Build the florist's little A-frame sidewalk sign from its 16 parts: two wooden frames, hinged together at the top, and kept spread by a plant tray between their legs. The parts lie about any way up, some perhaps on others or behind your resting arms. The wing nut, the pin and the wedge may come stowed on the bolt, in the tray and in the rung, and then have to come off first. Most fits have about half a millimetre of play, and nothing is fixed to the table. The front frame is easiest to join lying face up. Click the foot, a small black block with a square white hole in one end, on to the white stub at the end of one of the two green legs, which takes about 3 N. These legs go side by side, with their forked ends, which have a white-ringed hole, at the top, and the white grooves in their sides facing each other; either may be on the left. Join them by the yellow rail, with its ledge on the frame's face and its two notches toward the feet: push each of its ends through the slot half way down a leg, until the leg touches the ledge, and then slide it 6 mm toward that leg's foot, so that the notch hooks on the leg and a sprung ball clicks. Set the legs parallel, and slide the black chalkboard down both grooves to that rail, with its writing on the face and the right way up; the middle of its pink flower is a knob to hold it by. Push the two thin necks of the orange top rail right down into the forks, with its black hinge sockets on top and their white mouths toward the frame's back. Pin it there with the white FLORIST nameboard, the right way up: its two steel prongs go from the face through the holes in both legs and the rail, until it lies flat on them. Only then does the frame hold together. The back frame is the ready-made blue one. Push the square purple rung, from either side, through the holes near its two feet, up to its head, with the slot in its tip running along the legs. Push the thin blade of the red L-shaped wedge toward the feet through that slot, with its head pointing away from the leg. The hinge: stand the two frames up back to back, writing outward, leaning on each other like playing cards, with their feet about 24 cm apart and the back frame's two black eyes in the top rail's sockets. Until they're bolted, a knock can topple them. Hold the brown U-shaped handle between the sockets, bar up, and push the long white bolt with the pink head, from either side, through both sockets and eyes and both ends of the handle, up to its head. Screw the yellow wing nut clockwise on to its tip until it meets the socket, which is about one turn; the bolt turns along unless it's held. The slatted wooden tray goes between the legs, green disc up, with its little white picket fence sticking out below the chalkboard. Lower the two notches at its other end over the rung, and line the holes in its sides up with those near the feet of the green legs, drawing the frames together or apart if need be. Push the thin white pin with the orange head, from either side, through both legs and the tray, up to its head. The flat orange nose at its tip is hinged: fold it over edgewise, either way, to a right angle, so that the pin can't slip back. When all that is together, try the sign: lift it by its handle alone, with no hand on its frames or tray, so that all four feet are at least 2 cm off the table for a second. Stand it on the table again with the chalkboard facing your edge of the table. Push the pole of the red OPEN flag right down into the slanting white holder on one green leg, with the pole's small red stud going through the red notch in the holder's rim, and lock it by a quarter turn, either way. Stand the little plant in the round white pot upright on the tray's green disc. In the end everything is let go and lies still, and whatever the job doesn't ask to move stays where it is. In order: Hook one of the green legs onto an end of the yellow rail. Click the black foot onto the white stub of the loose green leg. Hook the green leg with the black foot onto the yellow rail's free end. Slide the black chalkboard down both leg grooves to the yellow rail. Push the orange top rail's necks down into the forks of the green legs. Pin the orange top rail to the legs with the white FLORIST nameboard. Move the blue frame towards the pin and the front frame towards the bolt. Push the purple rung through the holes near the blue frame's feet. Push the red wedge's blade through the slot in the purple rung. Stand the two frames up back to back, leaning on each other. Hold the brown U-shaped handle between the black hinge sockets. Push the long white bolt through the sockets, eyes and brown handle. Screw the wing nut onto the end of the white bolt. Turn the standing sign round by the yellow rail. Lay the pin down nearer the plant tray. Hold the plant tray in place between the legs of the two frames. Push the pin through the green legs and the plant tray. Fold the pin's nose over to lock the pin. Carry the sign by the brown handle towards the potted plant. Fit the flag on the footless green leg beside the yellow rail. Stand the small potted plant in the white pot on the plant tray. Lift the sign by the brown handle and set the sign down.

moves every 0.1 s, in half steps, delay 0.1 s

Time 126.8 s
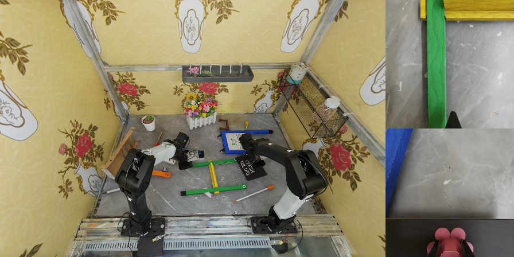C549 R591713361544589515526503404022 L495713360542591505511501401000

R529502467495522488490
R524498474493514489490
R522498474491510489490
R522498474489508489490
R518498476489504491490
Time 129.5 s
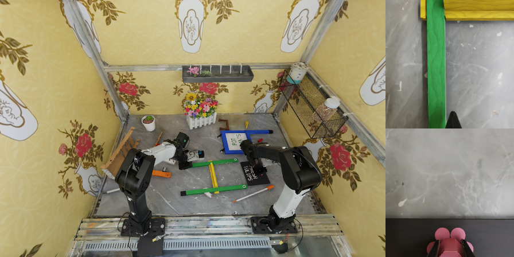C549 R597720355551586505512499401022 L495713360542591505511501401000

R499504506
R498504504
R498502502
hold
hold
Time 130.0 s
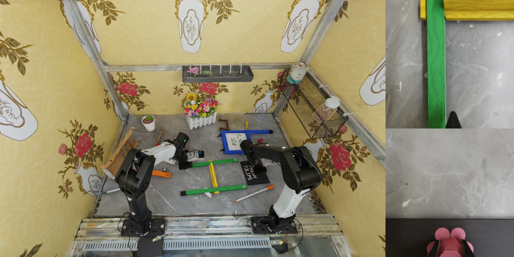C549 R597720356551586506512500401022 L495713360542591505511501401000

hold
R498502498500500500517
R498502498500500500517
R498502498500500500515
hold
hold
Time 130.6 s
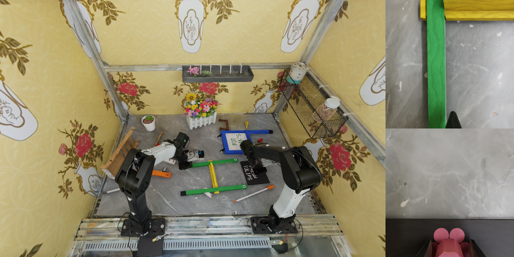C549 R597720356551586506512500401038 L495713360542591505511501401000

hold
R498498500498502524500
R496498500496502547500
R494496501494500565500
R486494501494498575500
R472492504495492581500
R466490507497490583500
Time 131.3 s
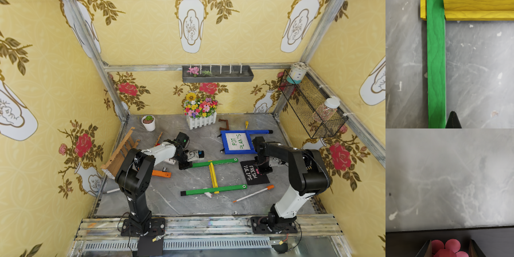C549 R599721355525597500507499400038 L495713360542591505511501401000

R464488507497490585500
R462484507497490585500
R462486507500490564500
R464484505502490542500
R468484505502490524500
